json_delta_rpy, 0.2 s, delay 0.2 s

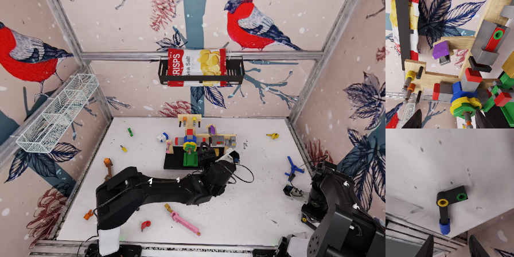R 139 -443 62, -14 -24 -96, 71 -70 7, 38. L 341 -31 206, 98 17 -10, -6 -24 -97, 57. Camera -120 -6 802, 70 4 -72, 3 -100 -2

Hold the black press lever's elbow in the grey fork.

{"right": {"grip": 0.40}, "left": {"position": {"x": -6.7, "y": 17.9, "z": 7.2}, "rotation": {"roll": -2.1, "pitch": 1.2, "yaw": -0.2}, "grip": 0.63}}
